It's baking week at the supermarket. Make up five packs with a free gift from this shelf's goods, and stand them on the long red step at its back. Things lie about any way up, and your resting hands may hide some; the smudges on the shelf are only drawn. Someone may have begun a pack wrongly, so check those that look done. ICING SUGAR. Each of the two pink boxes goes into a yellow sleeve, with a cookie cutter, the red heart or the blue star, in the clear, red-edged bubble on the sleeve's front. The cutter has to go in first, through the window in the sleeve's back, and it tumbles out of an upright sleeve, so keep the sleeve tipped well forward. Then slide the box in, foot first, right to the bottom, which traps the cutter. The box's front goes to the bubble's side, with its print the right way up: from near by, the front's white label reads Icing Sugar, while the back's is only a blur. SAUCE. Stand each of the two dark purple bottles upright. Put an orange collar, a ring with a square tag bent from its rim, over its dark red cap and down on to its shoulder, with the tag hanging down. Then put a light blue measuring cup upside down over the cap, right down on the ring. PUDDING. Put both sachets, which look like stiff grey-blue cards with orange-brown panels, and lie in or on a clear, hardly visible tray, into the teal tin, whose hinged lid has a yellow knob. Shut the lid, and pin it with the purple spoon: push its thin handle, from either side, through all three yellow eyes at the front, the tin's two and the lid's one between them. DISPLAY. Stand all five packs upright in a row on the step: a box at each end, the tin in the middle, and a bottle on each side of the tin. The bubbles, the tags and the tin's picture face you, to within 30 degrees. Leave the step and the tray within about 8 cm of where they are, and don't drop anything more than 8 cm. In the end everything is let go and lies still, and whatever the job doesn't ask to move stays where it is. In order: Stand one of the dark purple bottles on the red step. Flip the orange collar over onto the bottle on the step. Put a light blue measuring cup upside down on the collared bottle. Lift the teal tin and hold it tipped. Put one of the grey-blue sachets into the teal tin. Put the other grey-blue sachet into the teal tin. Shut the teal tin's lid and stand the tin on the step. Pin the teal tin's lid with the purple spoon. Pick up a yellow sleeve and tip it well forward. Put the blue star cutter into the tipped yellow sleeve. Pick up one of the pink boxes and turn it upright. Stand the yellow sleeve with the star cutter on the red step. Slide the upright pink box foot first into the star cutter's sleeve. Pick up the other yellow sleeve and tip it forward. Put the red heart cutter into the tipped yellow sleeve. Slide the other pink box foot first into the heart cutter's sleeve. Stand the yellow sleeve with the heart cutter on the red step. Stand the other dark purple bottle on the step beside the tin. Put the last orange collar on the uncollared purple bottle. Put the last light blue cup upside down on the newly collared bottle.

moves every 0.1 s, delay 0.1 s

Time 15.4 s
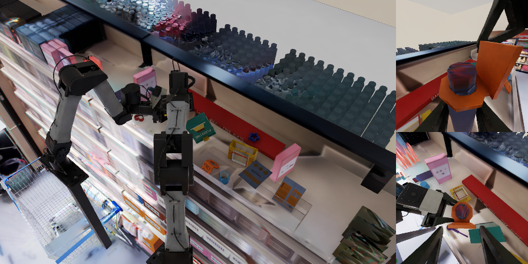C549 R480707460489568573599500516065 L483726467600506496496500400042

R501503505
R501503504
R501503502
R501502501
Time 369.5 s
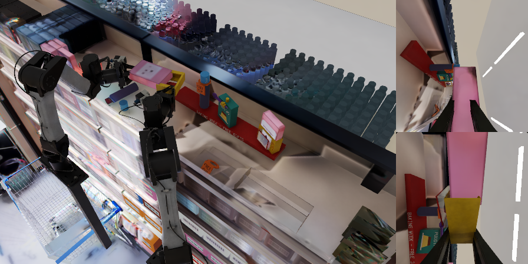C549 R477703475532499595500400499036 L444703502596501528501400500021

L500497503
L499498502
L499498502
L499498502
L499498502
L499499502
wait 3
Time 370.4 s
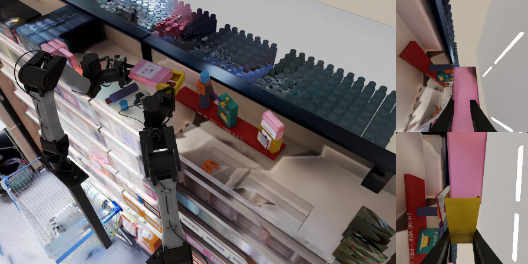C549 R477703475532499595500400499036 L444702502596501528501400500021

L500501499500497500490
L500502497500495500490
L498502494500491500490
L497503491500487500490
R497500500 L495502488500485500490
R497499500 L494499487501484500490
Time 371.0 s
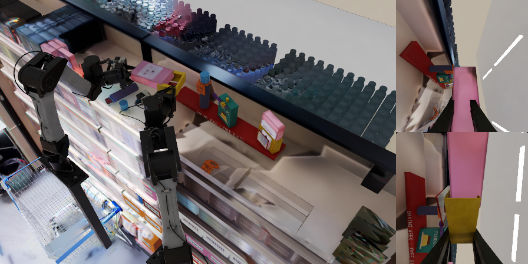C549 R478703475533500595499400500036 L445703500593501536501400501021

R497499500 L497499487501485500490
R497499500 L499500488502486500490
R497499500 L506500489502490500490
R497499500 L509500491501493500490
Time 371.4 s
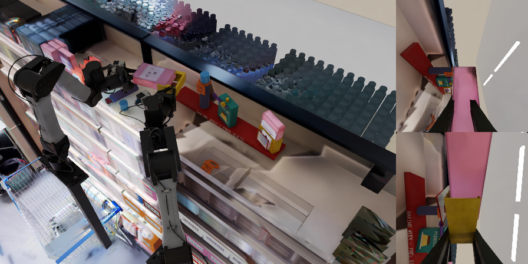C549 R478703475533500594499400500036 L449703496590501543501400500021

R497500500 L510500492501494500490
R497500501 L504500495501495500490
R497500501 L503500496501496500490
R497500500 L502501496501497500490
